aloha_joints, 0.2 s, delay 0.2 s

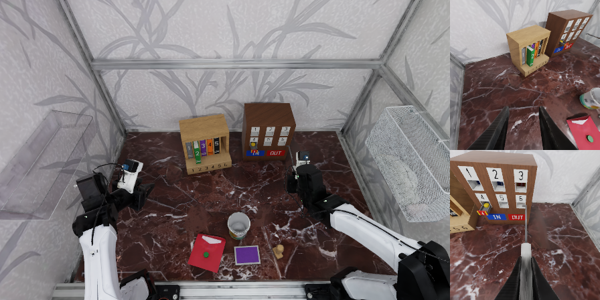R joints 25 73 42 -2 23 11, 368 -208 169, 86 -4 -50, -1 -100 5, 15. L joints 25 55 48 -35 42 30, 288 316 231, 78 -37 -50, -42 -91 1, 44. Camera -119 59 889, 64 0 -77, -1 -100 0
[0.442, 0.956, 0.833, -0.607, 0.731, 0.524, 0.47, 0.439, 1.274, 0.731, -0.042, 0.406, 0.197, 0.16]

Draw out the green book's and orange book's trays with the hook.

[0.442, 0.956, 0.833, -0.607, 0.731, 0.524, 0.48, 0.414, 1.337, 0.794, 0.039, 0.363, 0.177, 0.00]
